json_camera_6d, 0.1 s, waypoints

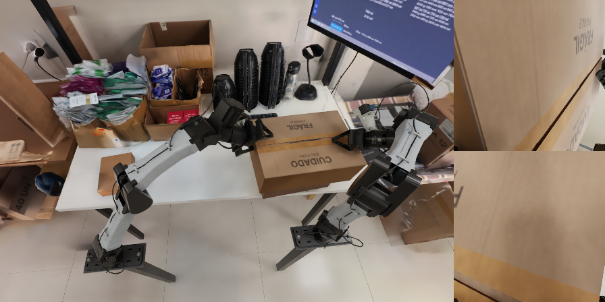R 405 -40 808, -59 -4 81, 81 -7 59, 92. L 113 -32 775, 80 15 59, 58 -44 -68, 92. Camera 907, -3 -55 -83
{"right": {"position": [0.405, -0.040, 0.808], "rotation": [-0.039, -0.997, -0.072, 0.806, -0.074, 0.587], "gripper": 0.092}, "left": {"position": [0.113, -0.032, 0.775], "rotation": [-0.157, -0.883, 0.441, 0.584, -0.444, -0.680], "gripper": 0.092}}

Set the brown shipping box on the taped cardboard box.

{"right": {"position": [0.393, -0.048, 0.804], "rotation": [-0.012, -0.995, -0.102, 0.757, -0.076, 0.649], "gripper": 0.092}, "left": {"position": [0.123, -0.024, 0.770], "rotation": [-0.122, -0.889, 0.441, 0.553, -0.430, -0.714], "gripper": 0.092}}
